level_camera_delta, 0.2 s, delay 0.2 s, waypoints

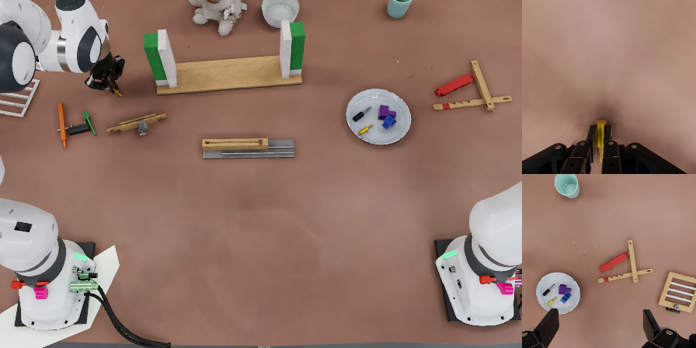R 546 782 867, 0 100 -4, 100 0 -5, 89. L -457 1213 837, -1 100 0, 68 0 74, 11. Camera 1232, -1 91 41, 100 1 0

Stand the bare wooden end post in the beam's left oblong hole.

L500502500500499498511
